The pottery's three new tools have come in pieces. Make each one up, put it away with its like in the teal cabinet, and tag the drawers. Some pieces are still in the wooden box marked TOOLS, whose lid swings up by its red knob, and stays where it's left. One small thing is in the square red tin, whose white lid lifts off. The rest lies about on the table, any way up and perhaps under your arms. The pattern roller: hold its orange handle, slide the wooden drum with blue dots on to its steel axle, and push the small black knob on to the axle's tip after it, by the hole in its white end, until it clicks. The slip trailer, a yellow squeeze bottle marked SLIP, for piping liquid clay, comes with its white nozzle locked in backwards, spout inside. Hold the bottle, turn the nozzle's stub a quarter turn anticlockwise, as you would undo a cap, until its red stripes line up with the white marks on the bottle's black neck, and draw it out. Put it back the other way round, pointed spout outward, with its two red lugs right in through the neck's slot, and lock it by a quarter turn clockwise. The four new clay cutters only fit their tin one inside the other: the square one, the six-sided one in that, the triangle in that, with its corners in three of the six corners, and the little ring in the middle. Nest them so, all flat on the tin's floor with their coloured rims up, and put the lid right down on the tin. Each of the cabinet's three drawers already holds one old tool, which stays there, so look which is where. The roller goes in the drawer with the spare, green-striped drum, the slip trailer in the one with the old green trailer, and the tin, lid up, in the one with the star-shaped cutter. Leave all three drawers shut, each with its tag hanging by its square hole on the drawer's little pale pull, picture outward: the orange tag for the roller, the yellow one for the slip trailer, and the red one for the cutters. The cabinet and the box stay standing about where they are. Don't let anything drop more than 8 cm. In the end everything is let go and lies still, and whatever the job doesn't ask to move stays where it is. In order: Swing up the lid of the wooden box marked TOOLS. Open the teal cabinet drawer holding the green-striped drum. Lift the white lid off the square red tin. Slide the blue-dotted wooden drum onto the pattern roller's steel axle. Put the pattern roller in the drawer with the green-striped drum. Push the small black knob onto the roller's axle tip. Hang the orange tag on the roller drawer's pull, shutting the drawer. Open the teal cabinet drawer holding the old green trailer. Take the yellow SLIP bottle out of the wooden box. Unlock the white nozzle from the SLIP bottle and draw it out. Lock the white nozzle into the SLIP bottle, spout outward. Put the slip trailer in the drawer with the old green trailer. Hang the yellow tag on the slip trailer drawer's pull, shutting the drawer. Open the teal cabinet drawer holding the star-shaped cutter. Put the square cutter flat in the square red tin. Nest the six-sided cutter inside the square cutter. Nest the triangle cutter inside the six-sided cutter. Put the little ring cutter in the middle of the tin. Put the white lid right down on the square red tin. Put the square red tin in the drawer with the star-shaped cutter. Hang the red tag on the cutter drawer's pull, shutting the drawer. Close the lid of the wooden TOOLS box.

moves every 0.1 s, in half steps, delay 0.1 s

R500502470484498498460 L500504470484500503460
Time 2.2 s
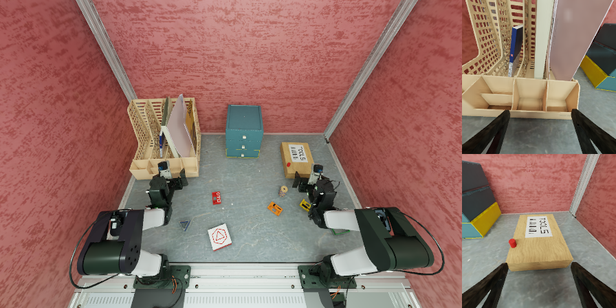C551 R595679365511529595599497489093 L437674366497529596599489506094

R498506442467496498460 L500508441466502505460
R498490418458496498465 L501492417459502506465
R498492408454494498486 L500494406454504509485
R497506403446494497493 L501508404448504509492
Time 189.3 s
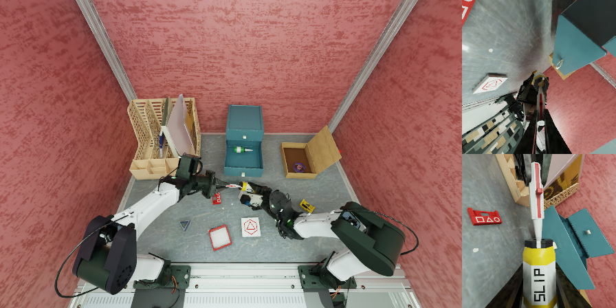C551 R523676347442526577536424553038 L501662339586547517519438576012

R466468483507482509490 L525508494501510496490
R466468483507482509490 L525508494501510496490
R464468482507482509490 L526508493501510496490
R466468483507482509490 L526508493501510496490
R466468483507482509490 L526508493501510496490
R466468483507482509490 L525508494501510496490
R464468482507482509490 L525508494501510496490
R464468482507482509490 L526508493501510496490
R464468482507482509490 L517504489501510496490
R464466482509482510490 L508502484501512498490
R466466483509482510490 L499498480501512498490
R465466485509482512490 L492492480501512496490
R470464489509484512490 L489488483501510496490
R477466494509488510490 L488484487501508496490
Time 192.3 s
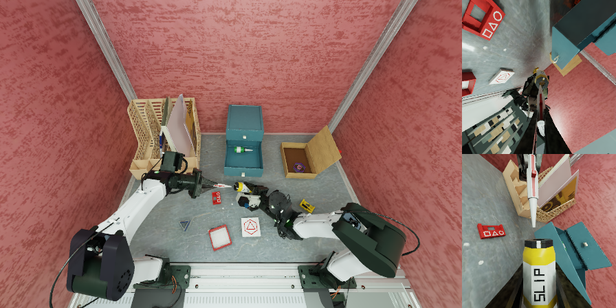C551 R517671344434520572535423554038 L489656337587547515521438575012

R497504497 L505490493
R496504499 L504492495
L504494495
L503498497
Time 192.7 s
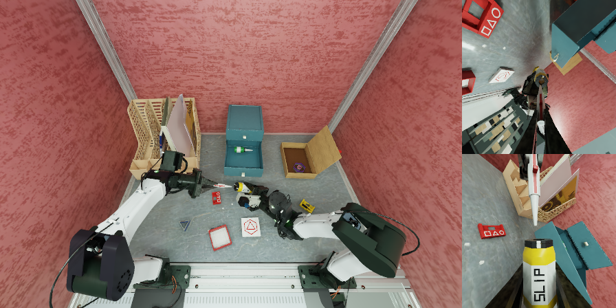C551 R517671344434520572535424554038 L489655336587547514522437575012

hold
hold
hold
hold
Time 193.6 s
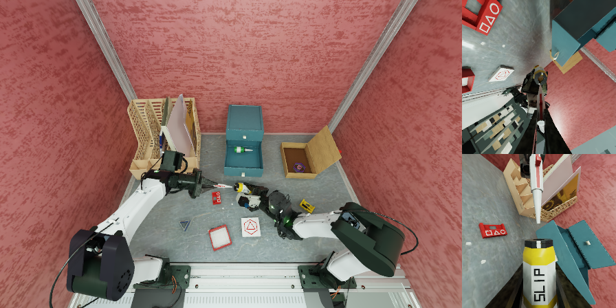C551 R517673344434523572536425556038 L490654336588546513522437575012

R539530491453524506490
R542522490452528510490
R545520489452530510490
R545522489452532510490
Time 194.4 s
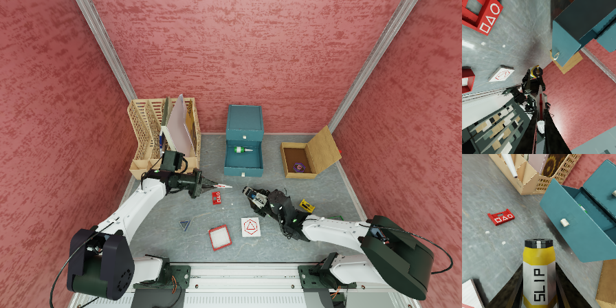C551 R528681340449549570557458571038 L490654336588546513522438575012

R544506495462540510490
R545506493462540510490
R546504491465542508490
R545502493465544508490
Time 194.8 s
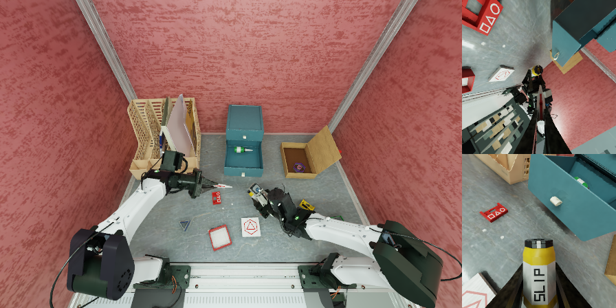C551 R533684338458560568571475566038 L490654336588546513522438575012

R545502493468544507490
R546502491468546507490
R548502490470546506490
R548500490471548504490
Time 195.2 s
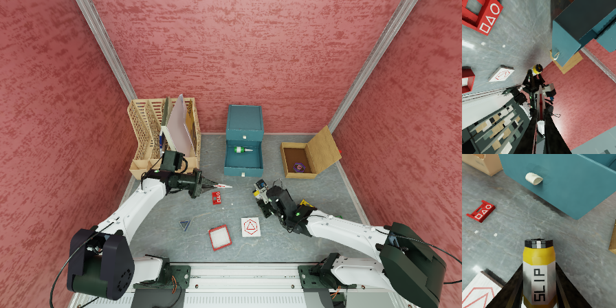C551 R538686337469570564584488553038 L490654336588546513522438575012

R550500491473548505490
R550500491475550504490
R553502490474550501490
R552504487475550499490
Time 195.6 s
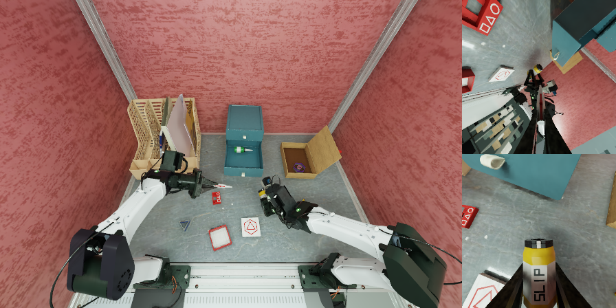C551 R544687335480577560594498534038 L490654336588546513522438575012

R553506490477552498490
R554512486476552496490
R557514485477552494490
R554510488481552493490
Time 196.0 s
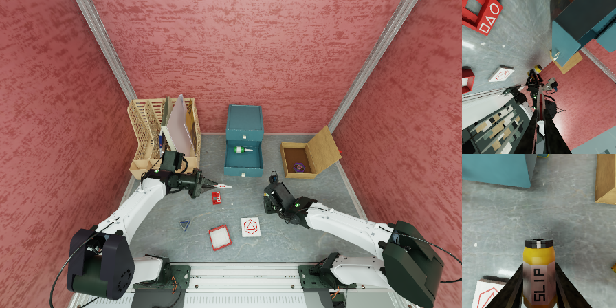C551 R549688334491583554599503511038 L490654336588546513522438575012

R550508493485550494490
R542520496488542493490
R537530499492532493490
R529526498495520492490
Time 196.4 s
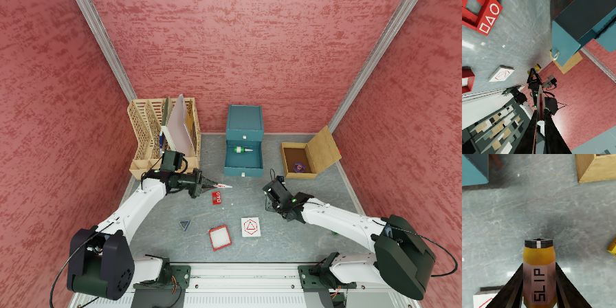C551 R553691333501587548599505489038 L490654336588546513522438575012

R522522497497512490490
R520522497499506491490
R520526497500504489490
R521526495500502489490
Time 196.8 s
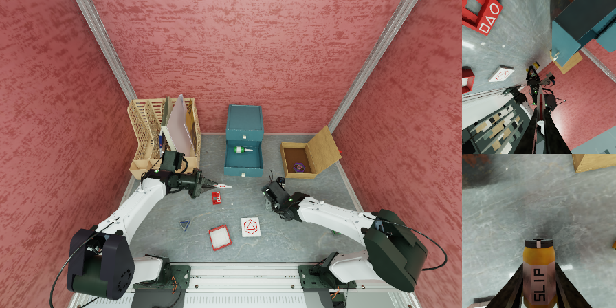C551 R553695333504588547599504484038 L490654336588546513522438575012

R520516497500502489490
R520512497500502489490
R521514495500502489490
R524518494498502489490
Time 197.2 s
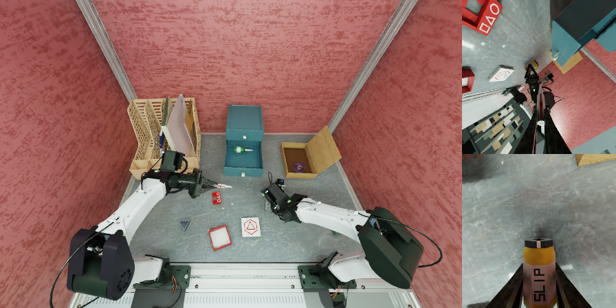C551 R553698333504588547599504484038 L490654336588546513522438575012

R525520490498502489490
R522514493498502489490
R521508495500502489490
R519504494500500489490
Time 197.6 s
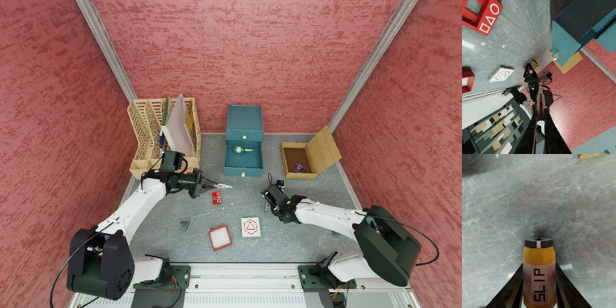C551 R554700333504589546599504483038 L490654336588546513522438575012

R519502494500500489490
R522502493498502489490
R522502493498502489490
R520502492498500489490
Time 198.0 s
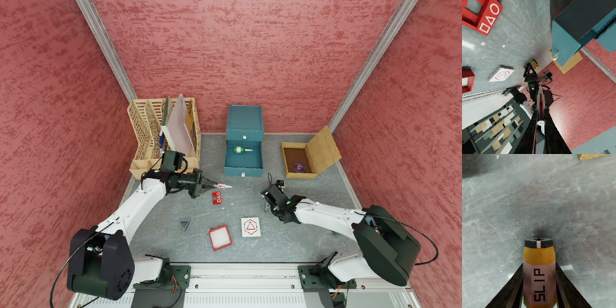C551 R554700333505588547599503483038 L490654336588546513522438575012

R515504493497500490490
R511502493498500493490
R508502495
R503502497
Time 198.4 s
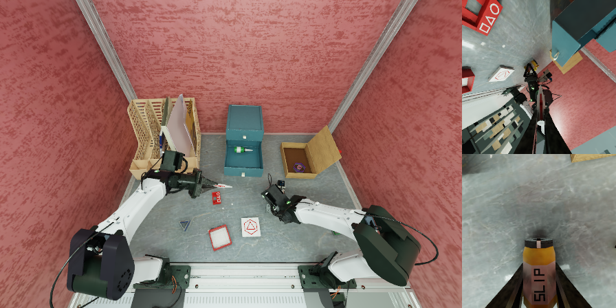C551 R556700332509588547598500482038 L490654336588546513522438575012

hold
hold
R500500500499498502522
R500500500497498501522
R498500499499498502520
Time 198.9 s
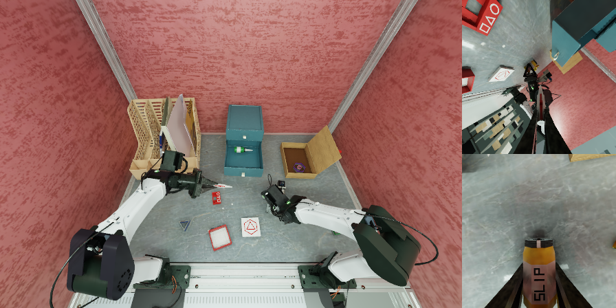C551 R557700332509588546598499482048 L490654336588546513522438575012

hold
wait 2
R496500499
R496500499
R496498501
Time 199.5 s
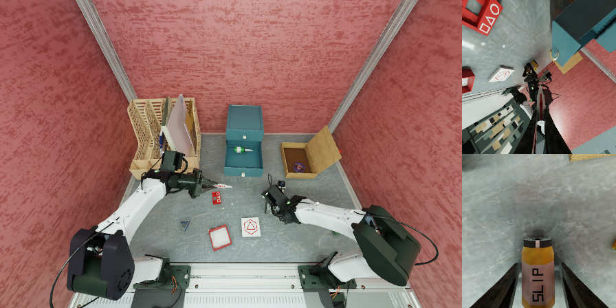C551 R557701332510588546599498483058 L490654336588546513522438575012

R495496502
R495496502
R497496503
R497496503
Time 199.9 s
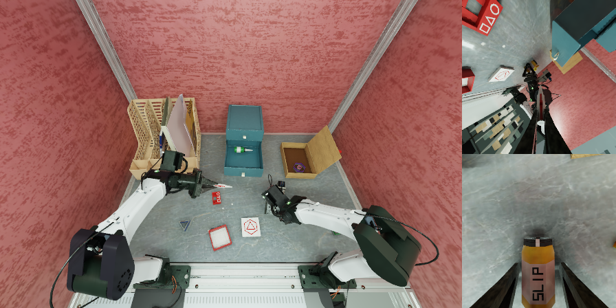C551 R557701332509589546599499483058 L490654336588546513522438575012

hold
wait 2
R504488495497500497500 L503492503518502498490
R508478490494500493500 L508486507534504495490
R512464485492500493500 L511482500547508494490
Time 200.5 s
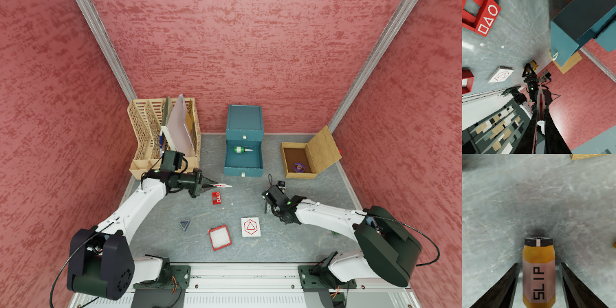C551 R557700332509589546599499483058 L490654337588545514521435573012

R510454484490498492500 L512480491555510495490
R502438482488494498500 L516478487558512493490
R497426480487488502500 L517478487558512493490
R495430479486488503500 L514482490549510494490
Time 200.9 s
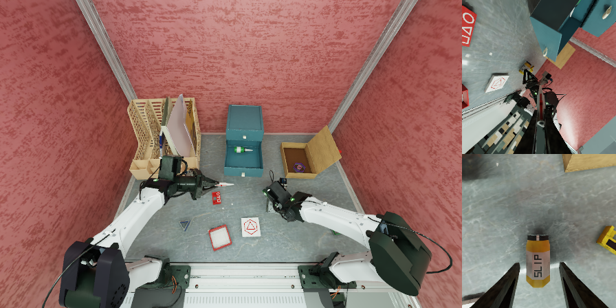C551 R557692331508589544599499485058 L491652335590539521522420557012

R485438477485478512500 L514478490551510493490
R475446474482470519500 L513476488556512493490
R470448472484462526500 L515476482560512492490
R463442472488456532500 L518474481565514492490
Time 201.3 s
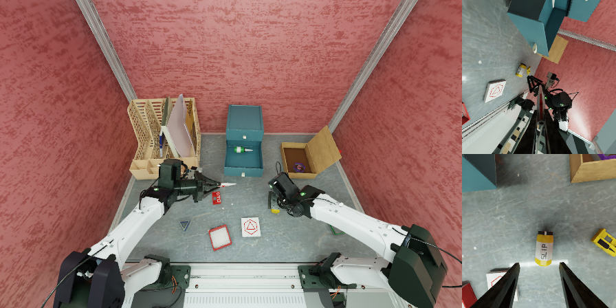C551 R554681330496591541600507494058 L493651334592532524521410538012

R462440471491454535500 L518470479567514491490
R457438472493450536500 L518468481569514491490
R457436472498450535486 L516466480570512489490
R455436471500448536486 L516464478570512489490
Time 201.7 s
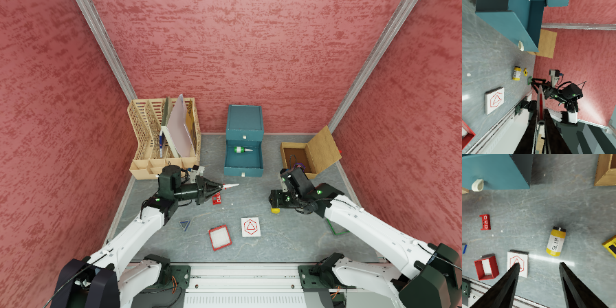C551 R550672327473589536596525512055 L495649331594522526520403512012

R458436470503448537492 L515466476570512489490
R458434470507448539500 L516464474572512490490
R458432470512448538500 L516466474572512490490
R456430469515448540500 L517466472572512490490
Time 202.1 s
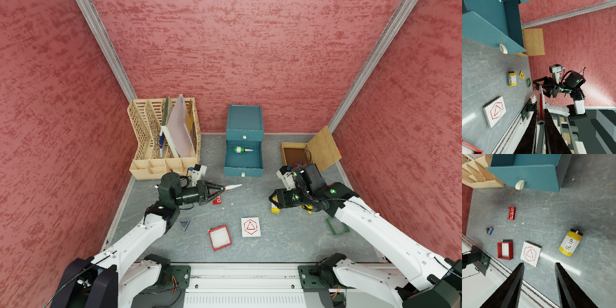C551 R547664325451582530586540532045 L497648328596511526516402485012

R457430472518450538500 L517468472571510492490
R458428474522450538500 L517474470570510494490
R460428477526452539500 L516476468570508496490
R461426479528452540500 L515478469567508497490
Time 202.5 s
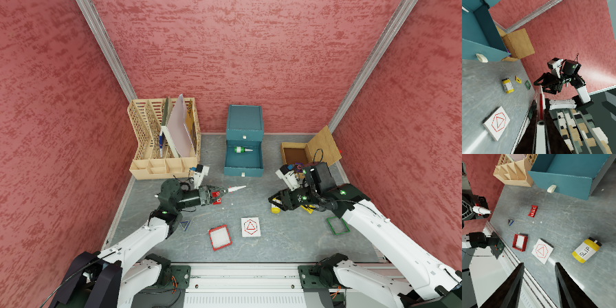C551 R543656321433570524570550551045 L500645324597501522511410458012

R461426479530454539500 L517480472567506497490
R463428478530454539500 L517482472566504499490
R463428478535456538500 L517484470566504499490
R465428479537458539500 L515482469566502499490
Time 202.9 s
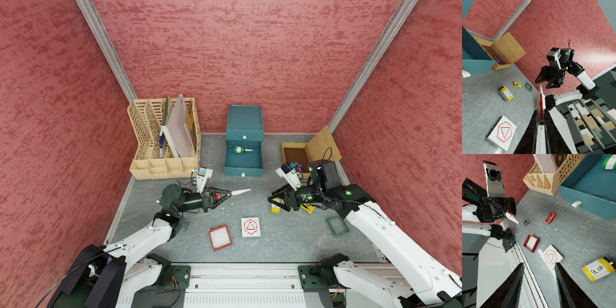C551 R539649320420557519553552567045 L503643321598496517508423437012

R468432478538458537500 L517482472563502497490
R470440476538458537500 L517486472559500496490
R472454477538460535500 L516488474557500495490
R472464477538462535500 L516488474557500495490
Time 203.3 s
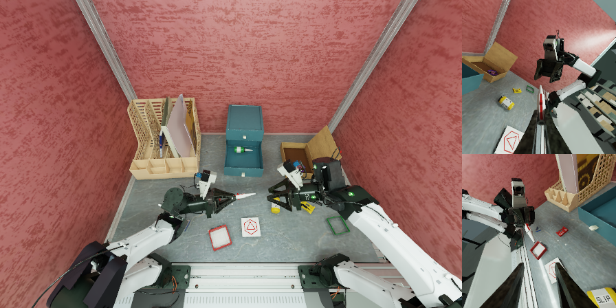C551 R534639318408538511529545585045 L507640316599491510504445417012

R472478477535464532500 L513488477551498495490
R471484481534466529500 L510488478544498495490
R470490483526472522500 L505492487532496495490
R469494485517478517500 L500498494520496497490
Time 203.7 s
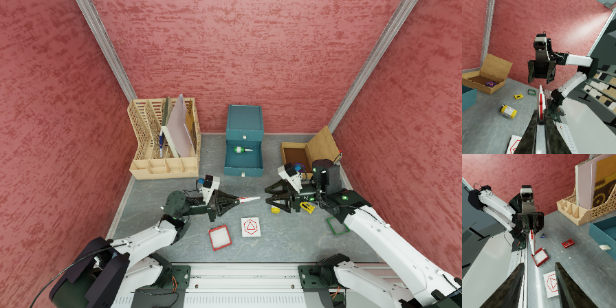C551 R531638316403525504513534593045 L510639312599487506501464407012

R469498486510482512500 L497502497513496498490
R474502488504486508500 L497502497510496497490
R476504491500490506500 L497502497507496498490
R476506489498490506500 L497504497507496498490
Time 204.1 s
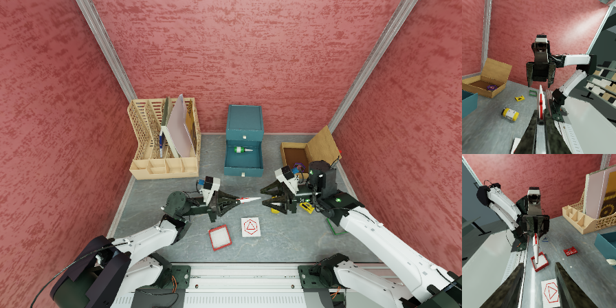C551 R528637315402520499505527596045 L510638312599486505501468405012

R476510491497490503500 L497502497504496499490
R481510495495494502500
R488508498496496501500 L499496497
R492506499
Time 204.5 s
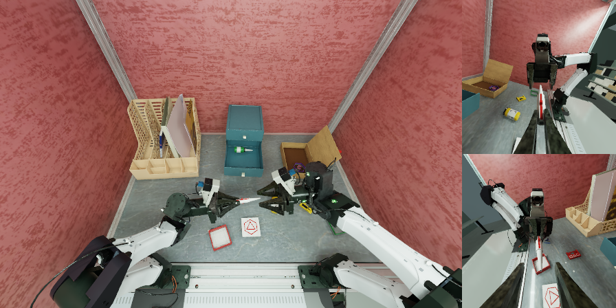C551 R525638314402518496501526597045 L510639312599486507502470405012

R494506500
R494506500
R494506500
R494506500
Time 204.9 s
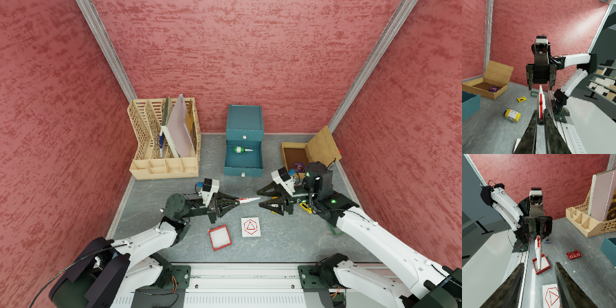C551 R525638313402518496501526596045 L510638311599486507503471404012

R496504499
hold
hold
hold
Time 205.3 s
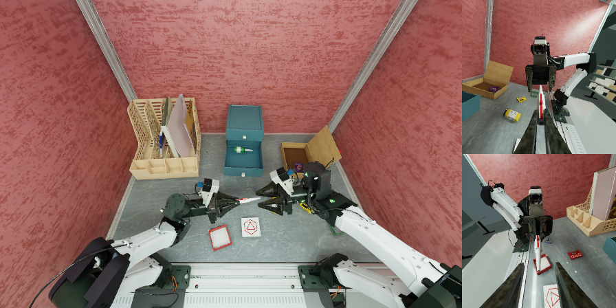C551 R524639313402518495500528596045 L510638311599485507503471404012

hold
hold
hold
hold
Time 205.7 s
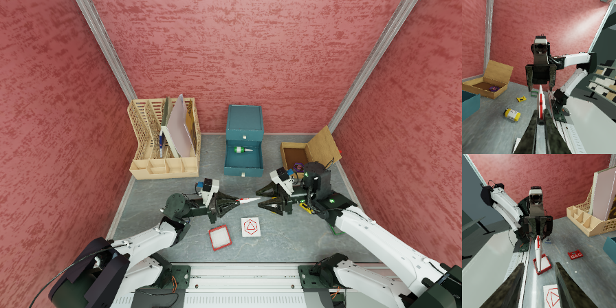C551 R524638313402518495500528596045 L510639311599486507503471404012

hold
R485500501499498502500
R472498500499498504500
R465498502
R471496509
R478494509501504504500
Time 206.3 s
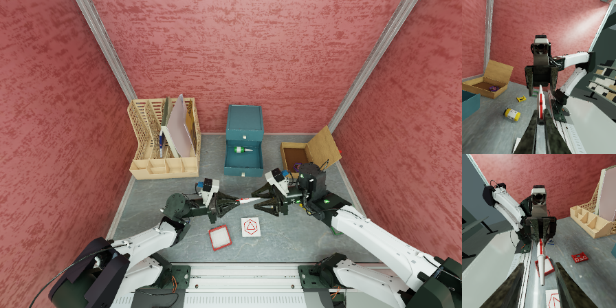C551 R520639312402517492497529596045 L510639311599486507503471404012

R482496508
R481500506501502503500
R481500506
R483502505
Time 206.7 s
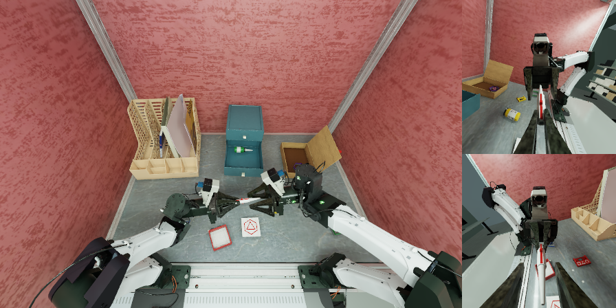C551 R517639312402516491497530595045 L510639311599486507503471404012

R485500505
R492498505
R495500507
R499500508
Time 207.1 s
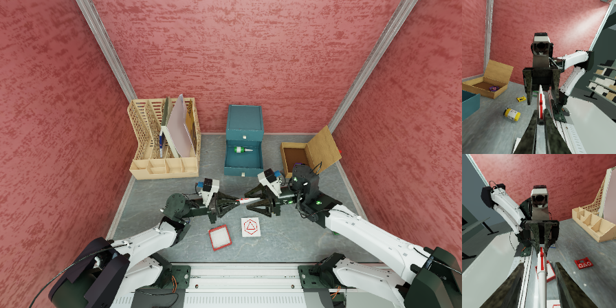C551 R515639312402516491496529596045 L510639311599486507503471404012

R500500506
R500500506
R501502504
hold
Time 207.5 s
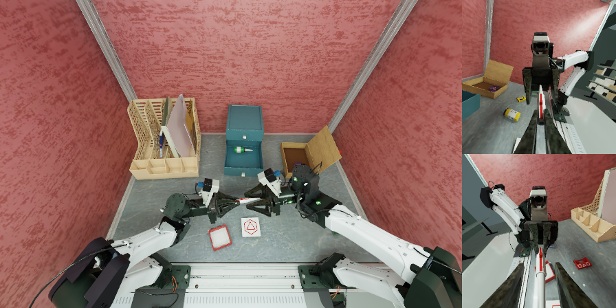C551 R515639312402516492497529596045 L510639311599486507503471404012

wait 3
R503496503
R509492505
R509492505
R506492500
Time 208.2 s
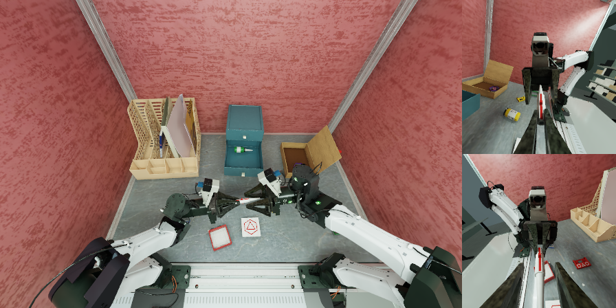C551 R515639313401516493498529596045 L510639311599486507503471404012

R503492497
R503492497
R503492497
R503492497
R501490496
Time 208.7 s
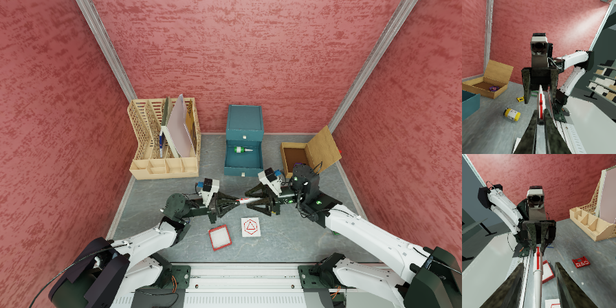C551 R515640313402516493498530595045 L510639311599486507503471404012

R501490496
R501490498
R501492498
R500494500
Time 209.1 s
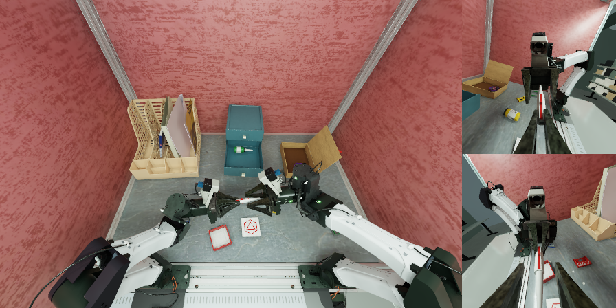C551 R515639313402516492497530595045 L510639311599486507503471404012

R500494500
R500496500
R500498500500500500460
R500498500500500500460
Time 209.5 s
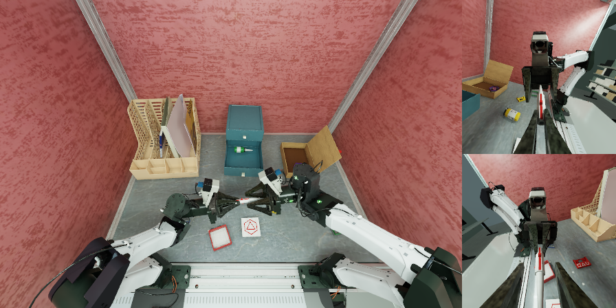C551 R515639313402516492497530595034 L510639311599486507503471404012

R500498500500500500477
R501498498500500500489
R501498498500500500489
R501498498500500500489
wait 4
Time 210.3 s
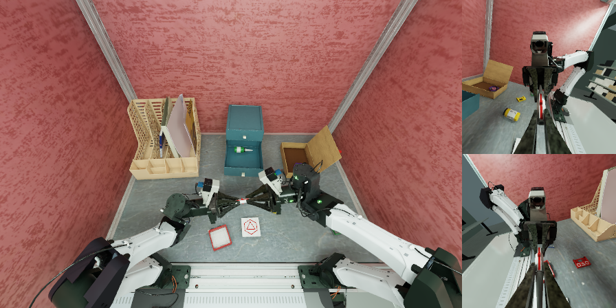C551 R516639313402516492497530595012 L510639311599486507503470405012

L499500502500500500517
L499500502500500500517
L500500500500500500514
hold
R499504504
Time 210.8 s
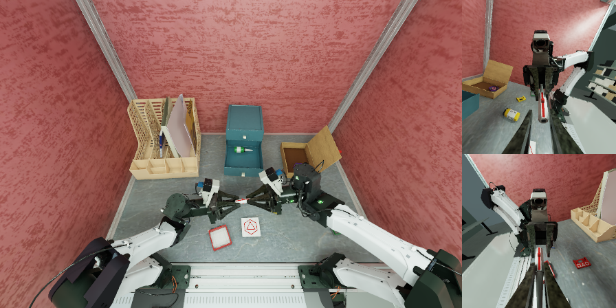C551 R516638312402516492497529596012 L510639311599486507502470405028

R499504504
R499504504 L486502497502502501500
R499504504 L474504495
R499504504 L469504493503504499500
R499504502 L477500492
R499504502 L482498491
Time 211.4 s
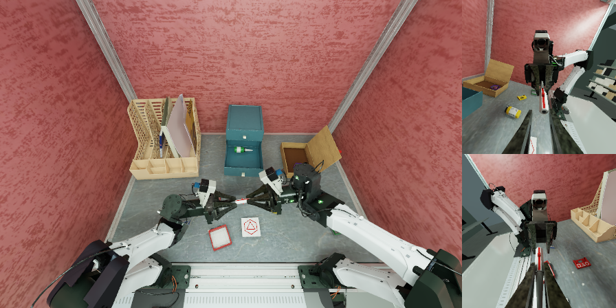C551 R516638312402516492497529596012 L507639311599486507503471404028

L483500494
L479502499500500500500
L479502499
L479502499
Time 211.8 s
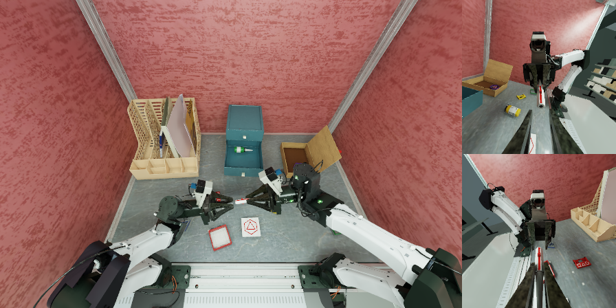C551 R516638313402516492497529596012 L504640311599486506501471404028

L482502498
L488502498
L494500498
hold
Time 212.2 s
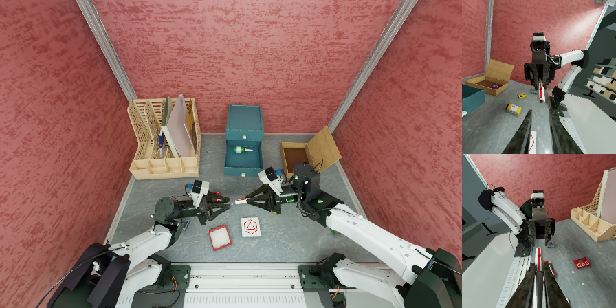C551 R516638313402516492497530596012 L502640310599486505501472404028

hold
hold
hold
hold
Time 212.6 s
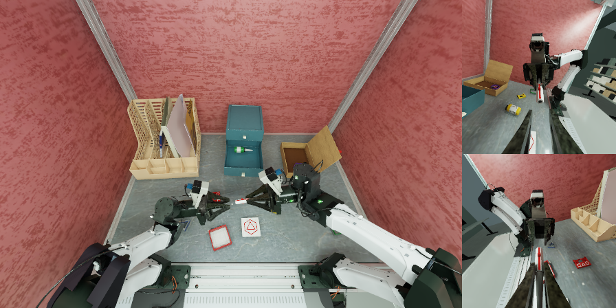C551 R516638313402516492497530596012 L502640310599486505501472404028

hold
hold
R516514502493512491490 L509514512482492502532
R534526506485526482490 L515528523468484505532
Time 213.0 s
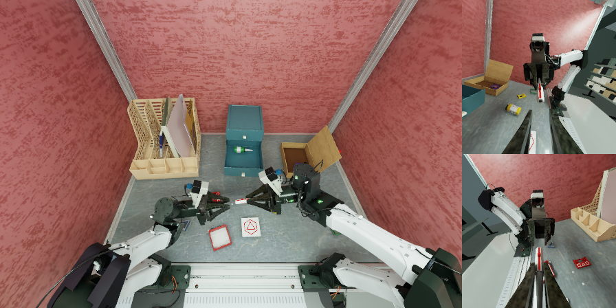C551 R516638313402516492497530595012 L502640310599486505501471404035

R558530504483538477490 L526540529454480509516
R573536499482546472490 L534546529447478510500
R582544498479550469490 L538550529444478514500
R584552497476552468490 L540550530443476517500
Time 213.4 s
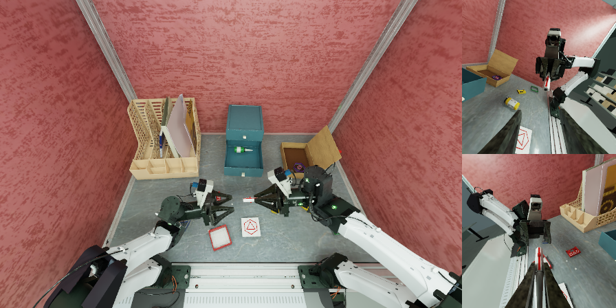C551 R524638313403523508515532593012 L505645312599491513508454412059

R585556499474552465490 L541544528446474519500
R586558497474550465490 L541536528450474520500
R586556497474550465490 L541536528453474523500
R589546496476548466490 L538536529454474526500
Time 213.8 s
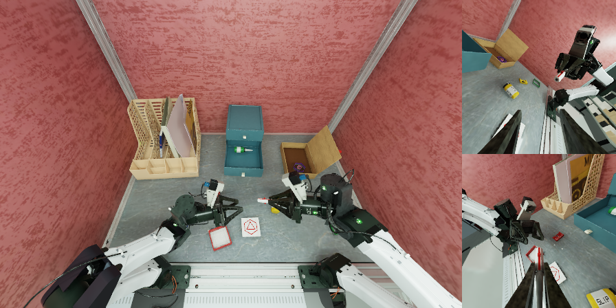C551 R536641313411536529541535584012 L512652314597505522520433428059

R589532496480548467490 L537538526457476529500
R589526494482548468490 L536544524459476532500
R588526492482546468490 L535548519459476536500
R591528491480546467490 L535548515462476539500
